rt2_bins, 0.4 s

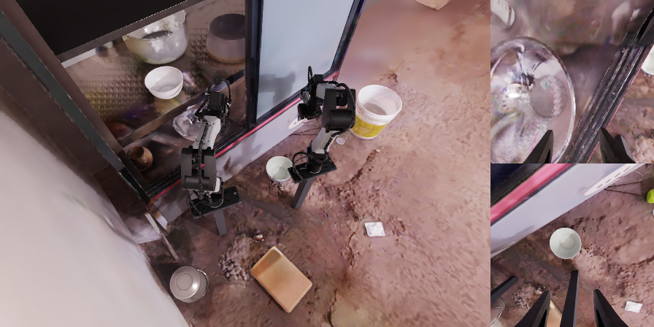R 248 -301 489, 23 7 -97, -16 -98 -11, 45. L 282 124 579, 54 -10 -84, -62 -72 -31, 47. Camera -445 258 1488, 48 -18 -86, -35 -94 0

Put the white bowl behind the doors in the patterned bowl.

0 122 127 87 133 137 123 135 127 128 127 128 129 128 129
